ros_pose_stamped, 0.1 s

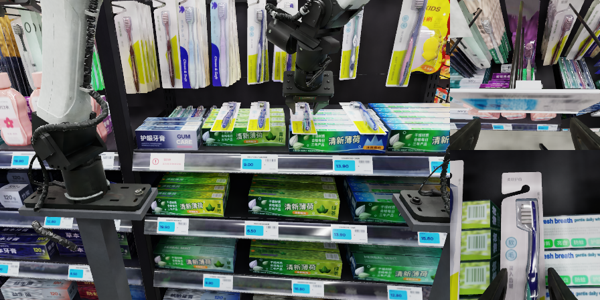R 302 -80 69, 55 -1 -83, -5 -100 -2, 42. L 190 478 306, 83 2 -55, 1 -100 -2, 94. Camera -427 1 281, 91 14 -40, 13 -99 -5
right_pose: {position: {x: 0.3019, y: -0.0799, z: 0.0689}, orientation: {x: -0.957, y: 0.024, z: -0.288, w: 0.001}}
right_gripper: {position: 0.0417}
left_pose: {position: {x: 0.1902, y: 0.4782, z: 0.3064}, orientation: {x: -0.881, y: -0.002, z: -0.473, w: 0.011}}
left_gripper: {position: 0.0940}

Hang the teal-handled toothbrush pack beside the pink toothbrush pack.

right_pose: {position: {x: 0.2939, y: -0.0830, z: 0.0620}, orientation: {x: -0.966, y: 0.009, z: -0.259, w: -0.007}}
right_gripper: {position: 0.0325}
left_pose: {position: {x: 0.1902, y: 0.4781, z: 0.3066}, orientation: {x: -0.881, y: -0.002, z: -0.473, w: 0.011}}
